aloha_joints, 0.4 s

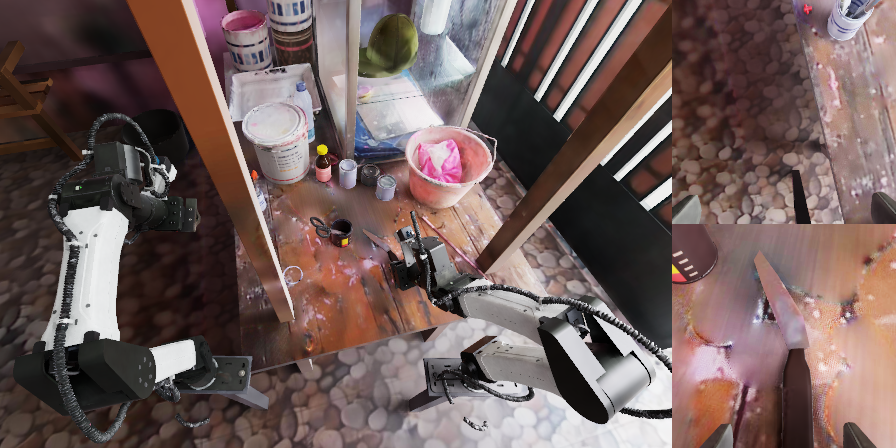R joints 30 70 20 5 3 5, 270 -164 44, 64 31 -71, 41 -91 -3, 59. L joints 13 71 78 -70 5 12, 275 358 241, 47 2 -88, 1 -100 -2, 93. Camera -129 -5 826, 56 1 -83, 1 -100 -1
[0.229, 1.233, 1.356, -1.214, 0.084, 0.201, 0.99, 0.522, 1.228, 0.352, 0.096, 0.050, 0.092, 0.63]

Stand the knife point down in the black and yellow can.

[0.229, 1.233, 1.356, -1.214, 0.084, 0.201, 1.00, 0.526, 1.292, 0.312, 0.292, 0.092, 0.085, 0.62]
